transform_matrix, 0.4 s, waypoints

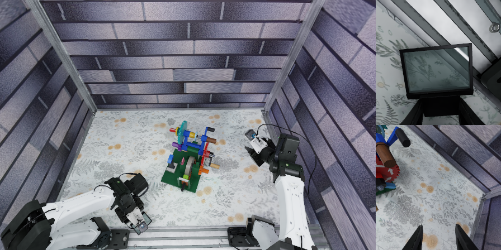R 305 -316 243, 78 27 -56, 54 -75 38, 43. L 84 192 34, -14 -7 -99, -67 74 4, 45. Camera -115 -36 903, 63 -1 -78, -2 -100 0
right matrix: 0.321 0.537 0.780 0.305 0.597 -0.754 0.274 -0.316 0.736 0.378 -0.562 0.243; gripper: 0.043
left matrix: -0.732 -0.668 -0.135 0.084 -0.666 0.743 -0.068 0.192 0.146 0.041 -0.988 0.034; gripper: 0.045

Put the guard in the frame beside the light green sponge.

right matrix: 0.322 0.536 0.781 0.305 0.595 -0.756 0.274 -0.316 0.736 0.376 -0.562 0.243; gripper: 0.044
left matrix: -0.737 -0.669 -0.099 0.092 -0.662 0.744 -0.095 0.186 0.137 -0.004 -0.991 0.057; gripper: 0.000
